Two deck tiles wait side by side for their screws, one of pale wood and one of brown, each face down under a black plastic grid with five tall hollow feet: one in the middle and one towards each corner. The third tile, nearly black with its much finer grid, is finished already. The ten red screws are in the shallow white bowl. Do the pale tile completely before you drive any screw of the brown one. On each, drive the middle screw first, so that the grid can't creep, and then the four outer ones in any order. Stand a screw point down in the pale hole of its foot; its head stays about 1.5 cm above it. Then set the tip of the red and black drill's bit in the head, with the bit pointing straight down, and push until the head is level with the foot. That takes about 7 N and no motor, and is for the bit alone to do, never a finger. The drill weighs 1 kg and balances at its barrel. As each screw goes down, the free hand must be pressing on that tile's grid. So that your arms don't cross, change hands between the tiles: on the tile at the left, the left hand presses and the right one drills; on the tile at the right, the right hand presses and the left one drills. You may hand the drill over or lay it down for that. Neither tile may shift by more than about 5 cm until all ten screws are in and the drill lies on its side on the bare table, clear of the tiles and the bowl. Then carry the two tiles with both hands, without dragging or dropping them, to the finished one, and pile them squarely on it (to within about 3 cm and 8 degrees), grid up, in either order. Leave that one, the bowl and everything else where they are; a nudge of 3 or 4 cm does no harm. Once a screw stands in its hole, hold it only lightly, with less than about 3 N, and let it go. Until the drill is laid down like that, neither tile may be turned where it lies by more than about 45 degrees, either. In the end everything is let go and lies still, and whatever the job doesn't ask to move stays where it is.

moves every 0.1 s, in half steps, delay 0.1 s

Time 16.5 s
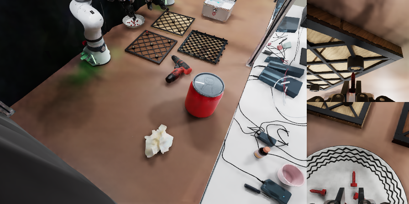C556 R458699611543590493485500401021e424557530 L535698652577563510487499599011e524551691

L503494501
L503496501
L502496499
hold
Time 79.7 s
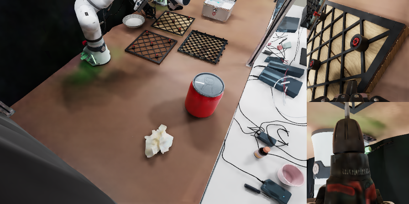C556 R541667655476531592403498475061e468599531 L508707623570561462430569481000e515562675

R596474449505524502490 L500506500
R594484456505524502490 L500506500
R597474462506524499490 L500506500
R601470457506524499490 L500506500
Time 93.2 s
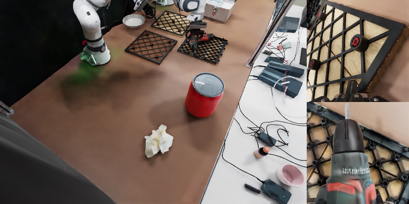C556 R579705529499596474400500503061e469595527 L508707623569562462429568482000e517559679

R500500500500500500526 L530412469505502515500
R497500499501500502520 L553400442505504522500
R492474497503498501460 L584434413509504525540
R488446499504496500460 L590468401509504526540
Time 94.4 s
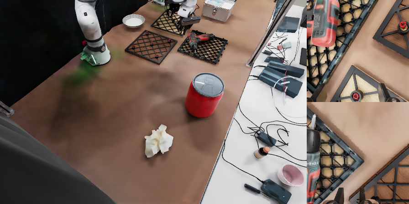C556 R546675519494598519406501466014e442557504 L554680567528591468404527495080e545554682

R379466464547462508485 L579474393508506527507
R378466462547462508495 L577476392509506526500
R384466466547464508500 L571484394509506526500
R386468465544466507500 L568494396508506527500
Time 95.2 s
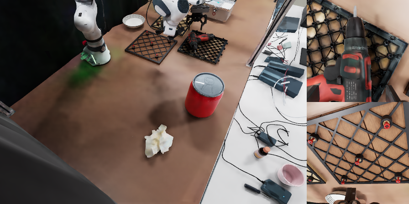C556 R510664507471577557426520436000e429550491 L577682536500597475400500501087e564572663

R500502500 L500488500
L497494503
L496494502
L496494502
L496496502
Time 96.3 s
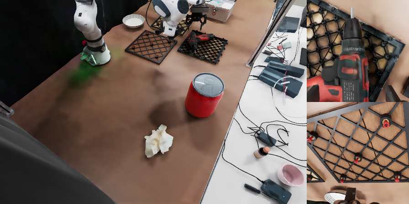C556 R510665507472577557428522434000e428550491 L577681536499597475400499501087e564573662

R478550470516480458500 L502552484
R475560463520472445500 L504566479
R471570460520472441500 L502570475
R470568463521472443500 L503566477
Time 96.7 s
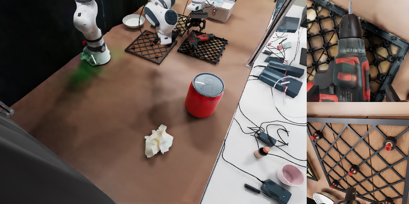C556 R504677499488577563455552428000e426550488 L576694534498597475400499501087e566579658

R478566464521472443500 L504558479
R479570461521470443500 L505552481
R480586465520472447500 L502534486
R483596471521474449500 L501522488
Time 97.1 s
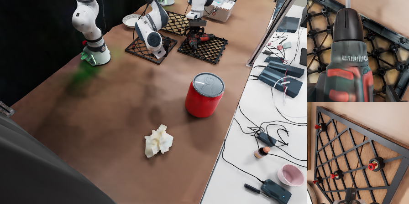C556 R499691492503569573496573431000e433553484 L577704531498597475400499501087e567586653

R493582484517484469500 L502508495498500496460
R504556494510494487500 L503504497499500498460
R511522504 L503502497499500498460
R506512504 L502502499502500499460
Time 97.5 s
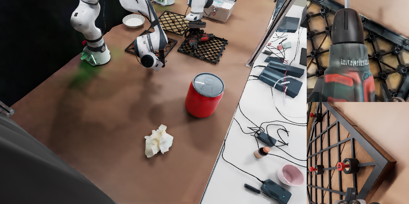C556 R498704490507562578511577438000e446561480 L577705530499597474400499501063e566587652

R501516497 L498504501502500499460
R502516499 L496506502502500499460
R504512500 L497494503502498499460
R504508500 L496482506502496499460
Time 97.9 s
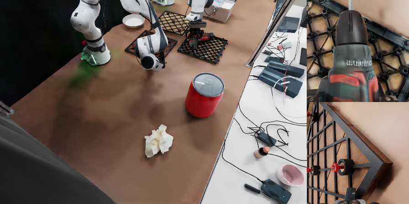C556 R497707490507562578511577438000e448562479 L577705530499597475400500501060e566585653

R504504500 L493450514502490499490
R503504501 L492416517502486499490
R503504501 L472386515507470501490
R503504501 L447384514512458503490
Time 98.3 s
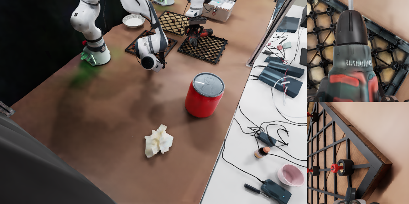C556 R497707490507562578511577438000e448563479 L574693534501598478401498488060e562580655

R503504501 L417410504517450503490
R502504499 L408432495518446507490
R502504499 L413448490522446510490
R502504499 L416452487522446514490
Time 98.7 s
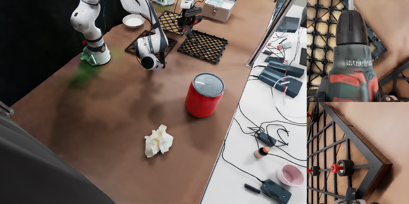C556 R498707490507562578511577438000e448563479 L555679535501600493413497451060e552577655

R502504499 L416450489523450518490
R502504499 L414450488525452522490
R502504499 L418452488526452528490
R502504499 L420454487523454532490
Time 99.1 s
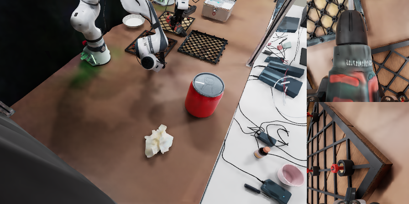C556 R498707490507562578511577438000e448563479 L534672534481598511440497420060e548589647

R502504499 L421454489521456537490
R502504499 L420452492519458538490
R502504499 L421452493515460544490
R502504499 L425456494511460545490
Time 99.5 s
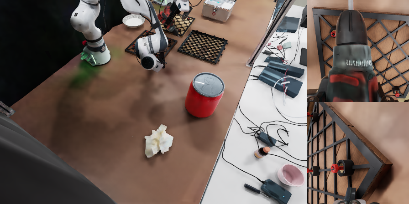C556 R498707490507562578511577438000e448563479 L520666533455588514465497407060e549597643

R502504499 L428456495510460548490
R502504499 L427456497508462547490
R502504499 L426460496504464549490
R502504499 L430464496503464551490
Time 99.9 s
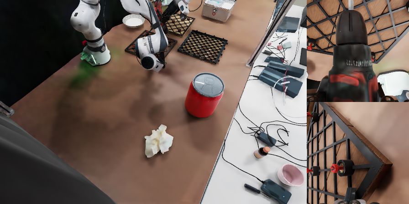C556 R498707490507562578511577438000e448563479 L505660532426568503493496400060e555591647

R502504499 L437474495501464552490
R502504499 L443484495498462551490
R502504499 L455508496498468545490
R502504499 L468526497497474538490
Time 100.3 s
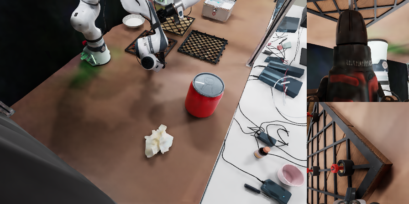C556 R498707490507562578511577438000e448563479 L493660531410539483519500402060e562587651

R502504499 L489524494495484524490
R502504499 L500514491495490513490
R502504499 L502488495498498505490
R502504499 L499478494
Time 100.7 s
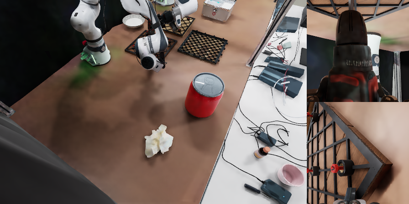C556 R498707490507562578511577438000e448563479 L491667531408529475526501403060e566589651

R502504499 L499480494
R502504499 L501482493
R502504499 L501482493
R502504499 L500484496
R502504499 L501488497
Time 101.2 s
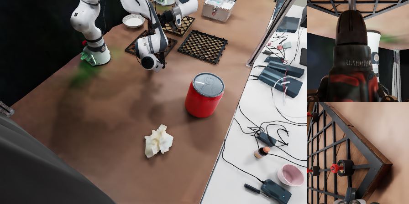C556 R498707490507562578511577438000e448563479 L491666531407528475526501403060e566589651

R502504499 L500494500
R502504499 L502496499
R502504499
R502504499
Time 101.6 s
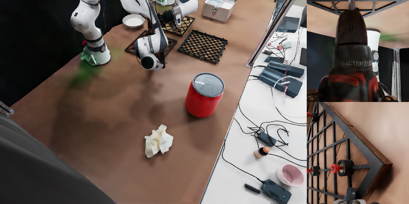C556 R498707490507562578511577438000e448563479 L491665531407528475526501403060e566589651

R502504499
R502504499 L501506502
R502504499 L502512504
R502504499 L502520505
R502504499 L504522505
R502504499 L503520501
R502504499 L502518499
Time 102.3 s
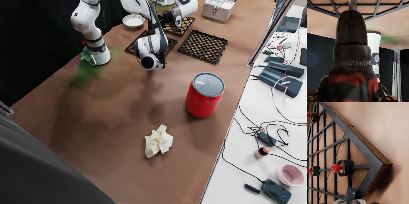C556 R498707490507562578511577438000e448563479 L492669532407528476526501403060e567590651

R502504499 L498520496
R502504499 L498520495
R502504499 L498522495
R502504499 L497524497
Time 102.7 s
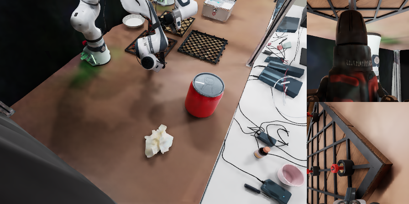C556 R498707490507562578511577438000e448563479 L492671531407527475526501403060e567592650

R502504499 L500526500
R502504499 L500524500
R502504499 L500518500
R502504499 L500514500
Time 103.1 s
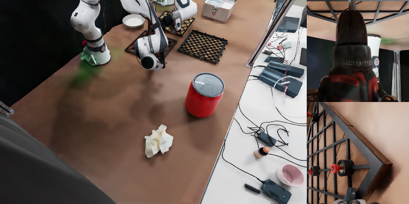C556 R498707490507562578511577438000e448563479 L491673531407527475526501403060e567593649

R502504499 L500514500
R502504499 L500514500
R502504499 L500514500
R502504499 L500514500
R502504499 L500514500
R502504499 L500510500
R502504499 L502504499
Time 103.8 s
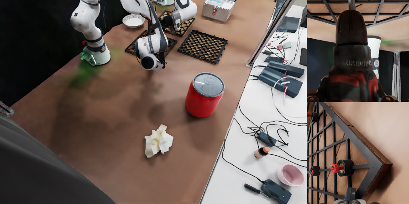C556 R498707490507562578512577438000e448563479 L491674531407528475526501403060e567593649

R502504499 L502504499
R502504499 L503504501
R502504499 L503504501
R502504499 L501504502
R502504499 L501504502
R502504499 L500474504
R502504499 L499444507
R502504499 L488430551
R502504499 L472426591
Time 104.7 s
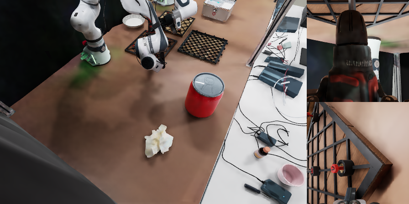C556 R498707490507562578512578438000e448563479 L491668533408530475526500403060e567587653

R502504499 L464458625
R502504499 L465478625
R502504499 L467482609498496505490
R502504499 L470482601498498505490
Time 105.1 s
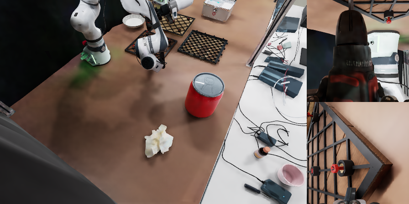C556 R498707490507562578512578438000e448563479 L485666559407529476526501403060e567573664

R502504499 L480490564
R502504499 L490498531
R502504499 L496494500
R502504499 L497488497
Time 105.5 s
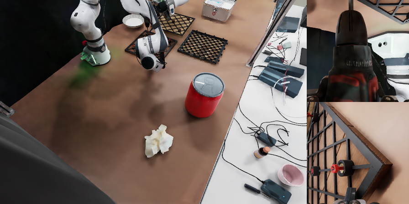C556 R498707490507562578512578438000e448563479 L483668568407529475526501403060e566568669

R502504499 L496480495
R502504499 L496480495
R502504499 L495480498
R502504499 L495482498
R502504499 L497486499
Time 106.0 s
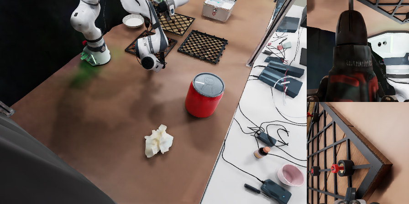C556 R498707490507562578512578438000e448563479 L482666567407528475526500403060e566568669

R502504499 L500494500
R502504499
R502504499
R502504499
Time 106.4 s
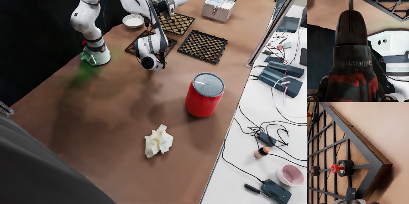C556 R498707490507562578512578438000e448563479 L482666567407527475526500403060e567568669

R502504499
R502504499
R502504499 L500510500
R502504499 L500520500
R502504499 L499526498
R502504499 L499526498
R502504499 L498520496
R502504499 L500520496
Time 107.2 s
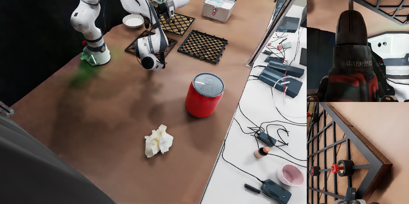C556 R498707490507562578512578438000e448563479 L482670568407527475526501404060e568570667

R502504499 L501520497
R502504499 L502526499
R502504499 L501526502
R502504499 L500524500
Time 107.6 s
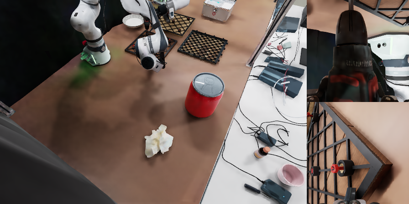C556 R498707490507562578512578438000e448563479 L482672567407526475526501404060e568572666

R502504499 L500518500
R502504499 L501516502
R502504499 L501516502
R502504499 L499516503
R502504499 L501516502
R502504499 L501516502
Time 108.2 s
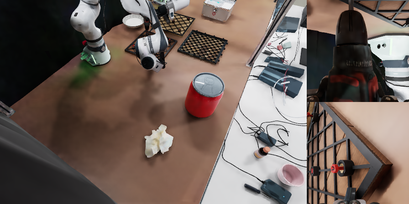C556 R498707490507562578512578438000e448563479 L482673567407526475526500404060e569572665

R502504499 L501512502
R502504499 L501504502
R502504499 L501504502
R502504499 L501504502
R502504499 L499474498
R502504499 L498442496
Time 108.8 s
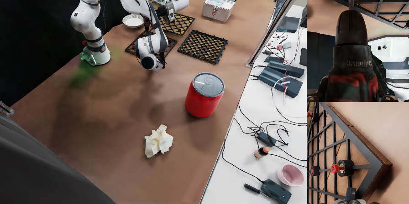C556 R498707490507562578512578438000e448563479 L482674567407528475526500403060e568572665

R502504499 L471430454
R502504499 L445432415
R502504499 L429468383
R502504499 L431488379
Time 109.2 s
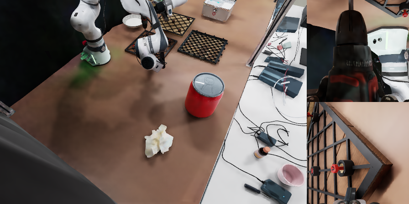C556 R498707490507562578512578438000e448563479 L474665554408529475526500403060e562574661

R502504499 L437486381
R502504499 L434478380
R502504499 L436480390
R502504499 L442486399
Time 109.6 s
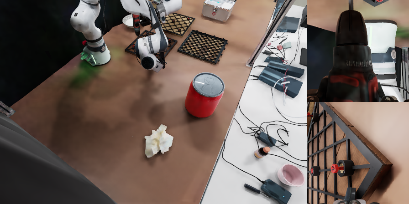C556 R498707490507562578512578438000e448563479 L461665531408529475526500403060e555589648

R502504499 L466494432
R502504499 L483500462
R502504499 L498492490
R502504499 L500482496
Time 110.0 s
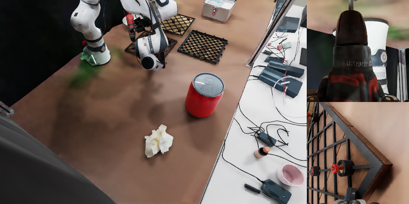C556 R498707490507562578512578438000e448563479 L456669523408529475526500403060e548599642

R502504499 L498474496
R502504499 L497476497
R502504499 L497478497
R502504499 L497478497
